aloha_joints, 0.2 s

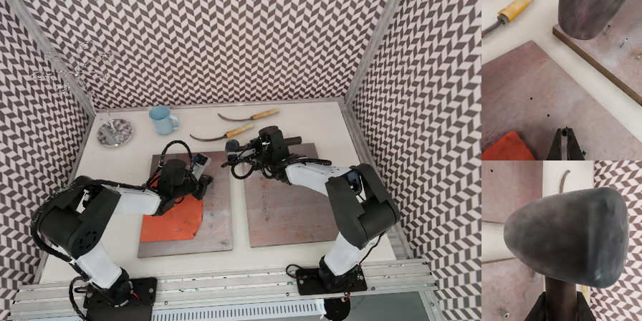R joints 25 97 54 9 -5 -79, 421 -92 122, 70 43 -58, 61 7 79, 24. L joints -31 102 38 28 15 2, 346 53 50, 54 -62 -57, -68 -72 13, 5. Camera -97 -43 847, 54 -2 -84, -5 -100 -1
[-0.537, 1.776, 0.659, 0.494, 0.257, 0.035, 0.05, 0.433, 1.700, 0.935, 0.165, -0.088, -1.370, 0.26]

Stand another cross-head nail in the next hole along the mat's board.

[-0.533, 1.786, 0.668, 0.483, 0.265, -0.002, 0.00, 0.433, 1.700, 0.935, 0.165, -0.088, -1.370, 0.00]
